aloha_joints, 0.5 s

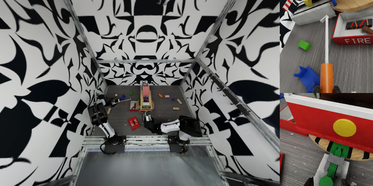R joints 75 95 34 18 45 34, 208 5 74, 82 30 -49, 35 -94 0, 31. L joints 25 106 64 -31 61 106, 384 316 113, 47 -75 -47, -84 -21 -50, 15. Camera -116 79 904, 62 -1 -78, -1 -100 1
[0.433, 1.845, 1.111, -0.538, 1.056, 1.855, 0.17, 1.313, 1.664, 0.591, 0.308, 0.794, 0.595, 0.34]

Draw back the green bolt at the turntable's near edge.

[0.433, 1.845, 1.111, -0.538, 1.056, 1.855, 0.00, 1.314, 1.667, 0.592, 0.323, 0.800, 0.589, 0.29]
